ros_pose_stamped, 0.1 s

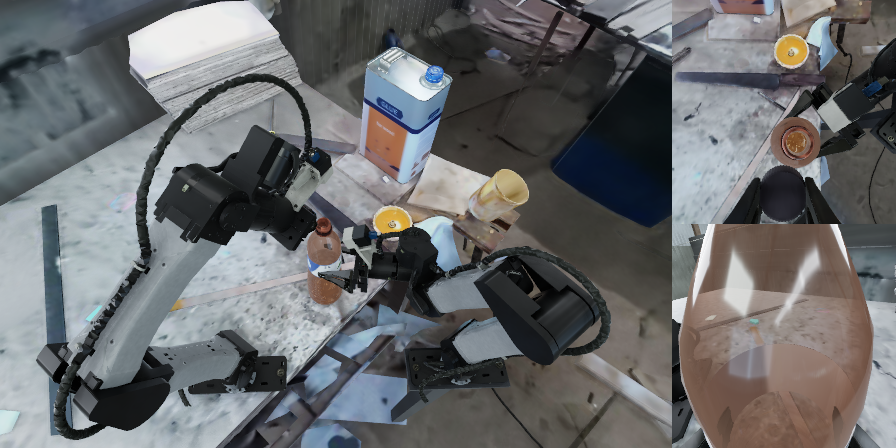R 190 39 155, 18 98 -8, 98 -18 -7, 68. L 186 73 311, 40 -39 -83, -70 -71 0, 30. Camera -166 34 853, 54 -2 -84, -4 -100 0
right_pose: {position: {x: 0.1895, y: 0.0388, z: 0.1549}, orientation: {x: -0.580, y: -0.449, z: -0.505, w: 0.454}}
right_gripper: {position: 0.0679}
left_pose: {position: {x: 0.1856, y: 0.0732, z: 0.3112}, orientation: {x: 0.886, y: -0.361, z: 0.270, w: 0.111}}
left_gripper: {position: 0.0299}

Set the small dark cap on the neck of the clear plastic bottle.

right_pose: {position: {x: 0.1894, y: 0.0386, z: 0.1546}, orientation: {x: -0.580, y: -0.450, z: -0.505, w: 0.455}}
right_gripper: {position: 0.0634}
left_pose: {position: {x: 0.1788, y: 0.0704, z: 0.3202}, orientation: {x: 0.886, y: -0.359, z: 0.271, w: 0.114}}
left_gripper: {position: 0.0258}
